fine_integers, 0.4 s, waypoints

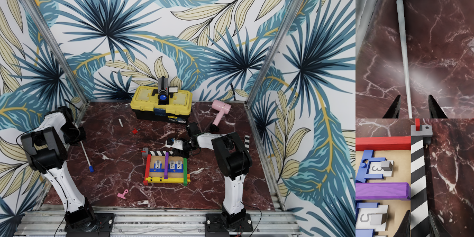R 333 -54 25, 0 71 -70, 100 -1 -1, 22. L 380 459 49, 2 -3 -100, 54 -84 3, 36. Camera -109 -63 898, 62 -1 -79, 0 -100 2
33340,-5357,2532,-17679,-17432,-7296,2171,37952,45886,4920,29873,8685,146,3600

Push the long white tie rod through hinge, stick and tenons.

33259,-5139,2454,-17609,-17542,-7311,948,37126,46399,3760,29955,9140,-430,3634
